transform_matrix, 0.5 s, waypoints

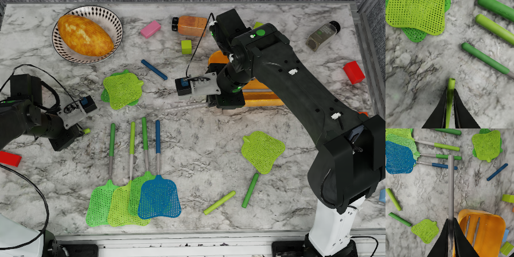R 345 -64 145, -2 34 -94, 99 17 4, 8. L 319 281 23, 22 -34 -91, -85 -53 -1, 11. Camera 6 -4 850, 36 -2 -93, -2 -100 2
right matrix: -0.172 0.985 -0.016 0.345 0.926 0.167 0.338 -0.064 0.336 0.043 -0.941 0.145; gripper: 0.008
left matrix: 0.477 -0.851 0.221 0.319 -0.781 -0.525 -0.339 0.281 0.404 -0.011 -0.915 0.023; gripper: 0.011

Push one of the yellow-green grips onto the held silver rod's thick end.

right matrix: -0.171 0.985 -0.017 0.345 0.926 0.167 0.338 -0.064 0.336 0.042 -0.941 0.145; gripper: 0.000
left matrix: 0.483 -0.853 0.200 0.318 -0.777 -0.522 -0.351 0.282 0.403 0.014 -0.915 0.021; gripper: 0.033
